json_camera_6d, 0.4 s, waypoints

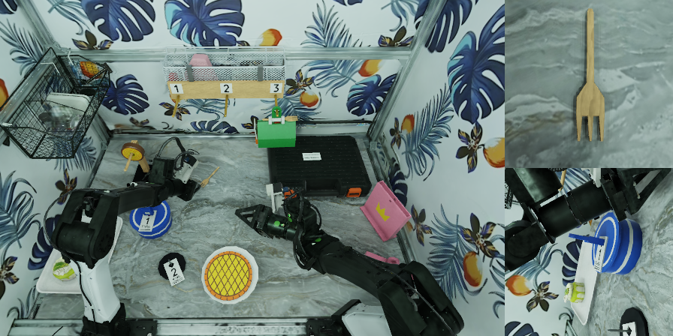R -25 134 803, -88 -18 44, 33 43 84, 47. L -216 61 1037, 38 -2 92, 85 40 -34, 42. Camera 898, 0 -63 -78
{"right": {"position": [-0.025, 0.134, 0.803], "rotation": [0.340, -0.883, 0.322, 0.329, 0.433, 0.839], "gripper": 0.047}, "left": {"position": [-0.216, 0.061, 1.037], "rotation": [0.359, -0.917, -0.172, 0.851, 0.397, -0.343], "gripper": 0.042}}

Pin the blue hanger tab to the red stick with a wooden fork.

{"right": {"position": [-0.025, 0.134, 0.803], "rotation": [0.343, -0.883, 0.321, 0.330, 0.433, 0.839], "gripper": 0.048}, "left": {"position": [-0.208, 0.044, 1.035], "rotation": [0.364, -0.904, -0.223, 0.843, 0.422, -0.335], "gripper": 0.041}}
